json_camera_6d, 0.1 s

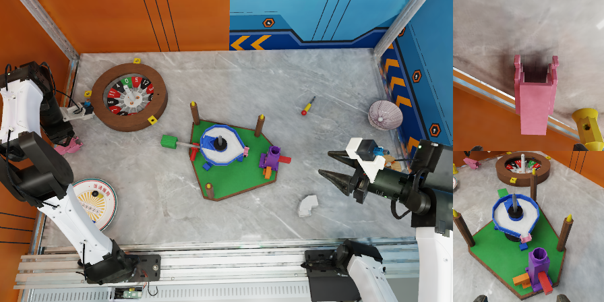R 228 28 592, -77 -30 56, 53 -79 30, 44. L -513 -45 824, -25 51 83, 67 71 -23, 58. Camera 837, 0 -36 -93
{"right": {"position": [0.228, 0.028, 0.592], "rotation": [-0.355, -0.530, -0.770, 0.530, -0.793, 0.300], "gripper": 0.044}, "left": {"position": [-0.513, -0.045, 0.824], "rotation": [0.701, -0.493, 0.515, 0.667, 0.708, -0.231], "gripper": 0.058}}

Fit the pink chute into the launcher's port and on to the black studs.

{"right": {"position": [0.228, 0.028, 0.592], "rotation": [-0.354, -0.530, -0.770, 0.530, -0.792, 0.301], "gripper": 0.044}, "left": {"position": [-0.507, -0.044, 0.824], "rotation": [0.711, -0.490, 0.504, 0.662, 0.708, -0.245], "gripper": 0.058}}
